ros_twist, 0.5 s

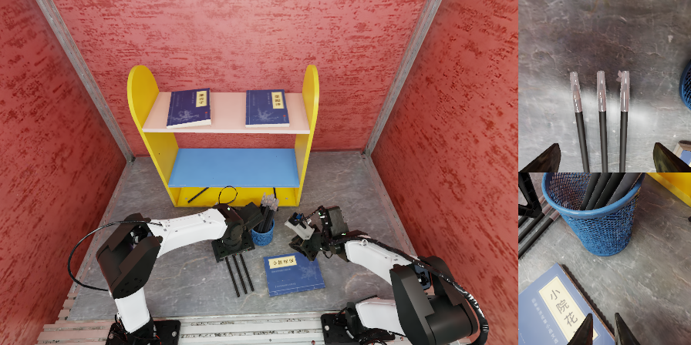R 244 -149 65, 31 64 -71, 82 -55 -14, 19. L 227 54 55, 11 3 -99, 33 -94 1, 79. Camera -125 -22 855, 66 -2 -75, -3 -100 0

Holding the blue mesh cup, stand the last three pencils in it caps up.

right_twist: {linear: {x: 0.036, y: -0.016, z: -0.002}, angular: {x: 0.16, y: -0.14, z: 0.19}}
right_gripper: {position: 0.019}
left_twist: {linear: {x: 0.000, y: 0.002, z: 0.001}, angular: {x: 0.01, y: 0.01, z: 0.00}}
left_gripper: {position: 0.080}
